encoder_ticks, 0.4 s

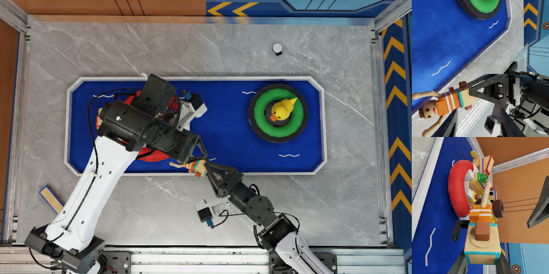R joints 41 88 24 47 -10 -74, 287 -23 123, 61 74 -27, 41 0 91, 31. L joints -28 124 125 -86 42 -3, 331 10 200, -25 -62 -74, -34 -66 67, 50. Camera 301 -10 860, 10 -1 -100, 1 -100 1
2510,3048,2322,2582,1937,1204,31,1733,3460,3467,1064,2526,2014,50

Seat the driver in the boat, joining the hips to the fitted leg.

2615,2958,2381,2332,2319,1664,0,1731,3549,3566,1022,2644,1598,50
